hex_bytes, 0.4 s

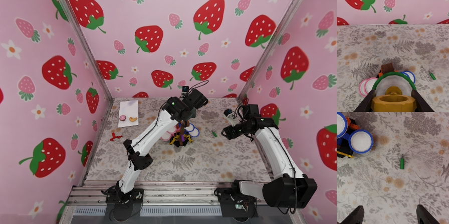R 338 681 410, -22 89 40, 89 1 46, 70. L 82 554 468, 10 70 70, 99 -6 -9, 50. Camera 886, -1 78 63, 100 1 0

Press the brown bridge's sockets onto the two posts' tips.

8008008008008008004417EA7BC87081E7F486AEE2
